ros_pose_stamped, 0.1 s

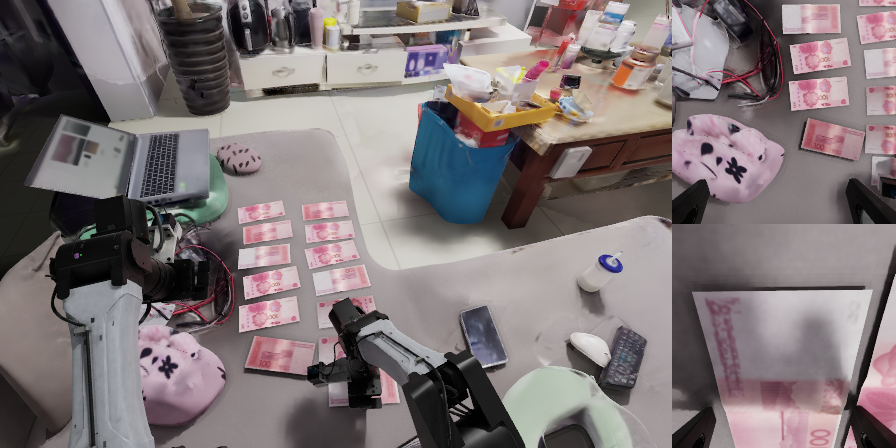R 183 -100 17, 0 -1 -100, 100 -2 0, 90. L 273 229 300, 45 1 -89, 4 -100 1, 95. Camera -103 -42 831, 70 -2 -72, -6 -100 -2
right_pose: {position: {x: 0.1833, y: -0.0995, z: 0.0173}, orientation: {x: 0.713, y: 0.701, z: -0.004, w: 0.001}}
right_gripper: {position: 0.0900}
left_pose: {position: {x: 0.2734, y: 0.2287, z: 0.2997}, orientation: {x: 0.972, y: 0.019, z: 0.233, w: 0.002}}
left_gripper: {position: 0.0946}

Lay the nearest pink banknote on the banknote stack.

right_pose: {position: {x: 0.1793, y: -0.0996, z: 0.0105}, orientation: {x: 0.710, y: 0.704, z: -0.006, w: 0.000}}
right_gripper: {position: 0.0896}
